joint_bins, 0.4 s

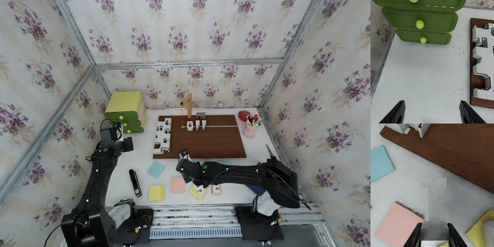R joints 67 95 59 -26 21 34, 204 29 89, 51 27 -82, 47 -88 0, 30. L joints 11 65 51 -32 2 2, 323 361 186, 70 10 -71, 14 -99 0, 68. Camera -124 35 866, 64 0 -77, -2 -100 -2

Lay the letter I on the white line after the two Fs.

94 131 131 134 120 112 61 128 128 128 128 128 128 181
